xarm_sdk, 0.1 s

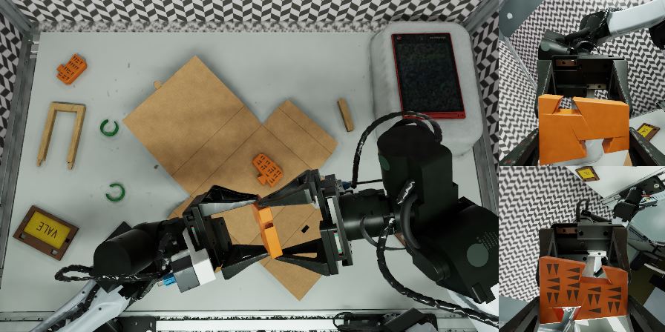R 193 -32 365, -12 94 -32, -82 -28 -50, 76. L 198 -9 343, 11 -94 34, -82 -27 -50, 76. Camera 155 7 851, 25 -1 -97, -1 -100 1
right.set_servo_cartesian([192.6, -32.3, 365.2, -123.0, 53.7, -20.3])
right.set_gripper_position(709)
left.set_servo_cartesian([198.3, -9.1, 342.6, -55.8, -53.2, 158.1])
left.set_gripper_position(706)

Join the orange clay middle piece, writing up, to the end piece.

right.set_servo_cartesian([193.4, -31.2, 364.2, -123.7, 53.6, -21.3])
right.set_gripper_position(564)
left.set_servo_cartesian([198.8, -9.1, 342.6, -55.7, -53.2, 158.1])
left.set_gripper_position(568)
